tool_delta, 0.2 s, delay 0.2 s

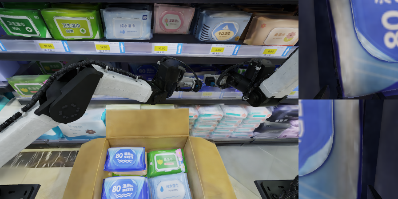R 305 345 555, -39 14 91, -6 -99 13, 50. L 136 348 543, 41 16 90, -9 99 -13, 51. Camera 431, 0 70 72, 100 -1 0

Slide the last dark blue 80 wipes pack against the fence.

R514502455503501500499 L528495464497506500499
